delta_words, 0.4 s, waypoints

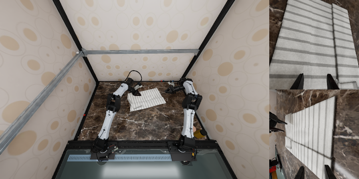R 357 710 561, -79 60 11, 61 77 20, 31. L 55 741 550, 76 64 -4, 28 -38 -88, 36. Camera 797, 0 77 64, 100 0 0

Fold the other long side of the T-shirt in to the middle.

R tipaway 0 open 1 L left 12 up 15 away 39 tipaway 20 tipleft 4 open 1
